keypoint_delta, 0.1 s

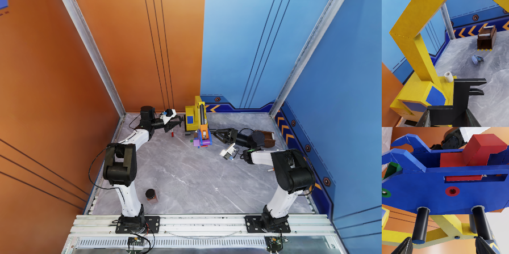R 130 623 490, -96 -16 23, 3 -89 -46, 64. L -71 649 608, 89 18 41, 34 32 -89, 36. Camera 874, 0 76 65, 100 0 0

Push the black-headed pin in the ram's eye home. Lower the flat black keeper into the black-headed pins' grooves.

R497496497498497497500500491 L524468463505454482537470417
